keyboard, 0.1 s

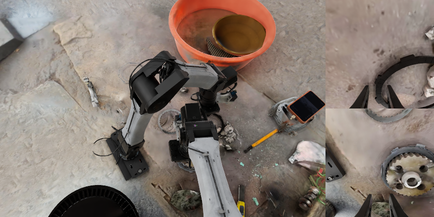R 57 701 160, -16 99 1, 98 16 14, 27. L 182 779 359, 11 99 -7, 21 -10 -97, 28. Camera 793, 0 90 43, 100 0 0

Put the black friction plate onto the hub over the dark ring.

R> d14 r3 s18 i1 e3 l1 L> r1 x28
